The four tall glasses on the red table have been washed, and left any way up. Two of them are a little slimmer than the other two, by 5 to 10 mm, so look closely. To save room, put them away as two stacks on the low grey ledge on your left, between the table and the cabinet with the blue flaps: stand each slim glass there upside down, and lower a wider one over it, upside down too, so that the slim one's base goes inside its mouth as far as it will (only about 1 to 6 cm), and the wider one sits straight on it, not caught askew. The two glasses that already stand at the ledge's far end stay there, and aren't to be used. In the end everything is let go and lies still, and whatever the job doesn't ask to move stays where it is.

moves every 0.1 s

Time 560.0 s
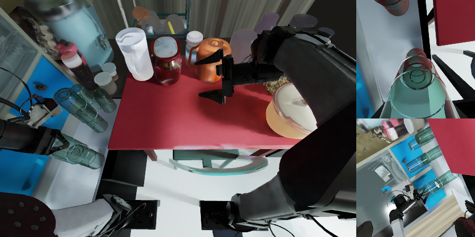C560 R515569325407533517521585452092 L407596285504598517599498485062

L494493506504501500490
L495494506504501500490
L497496505503501500490
L499499503
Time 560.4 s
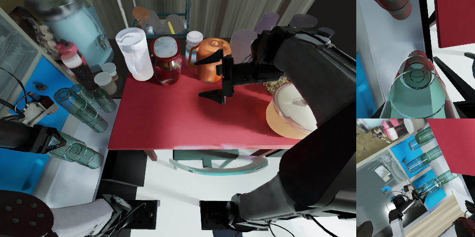C560 R515569325407533517521585452092 L406595286504598519599499484062

hold
hold
L499503501
L498506500500500499490
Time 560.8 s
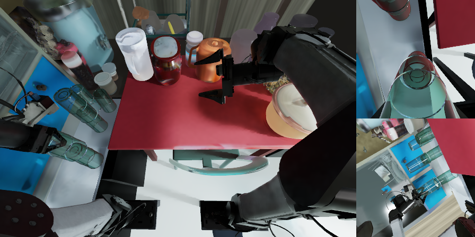C560 R515569325407533517521585452092 L406595286505598520599498484062

L498509500
L498511500
L500513499
L502516497498500498490
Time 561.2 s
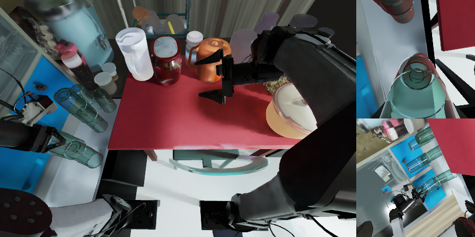C560 R515569325407533517521585452092 L404596287504598522599500484062

L504520495497499497490
L504521495496499497490
L504522495497499498490
L504521495497499498490
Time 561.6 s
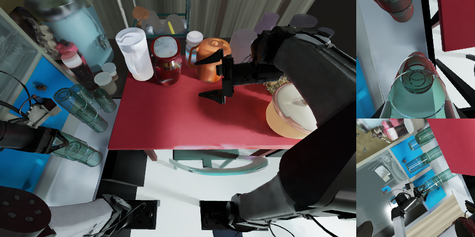C560 R515569325407533517521585452092 L404600287505598521599499484062

L504519495497499498490
L505517495497499498490
L505516494497499498490
L506514494496499497490
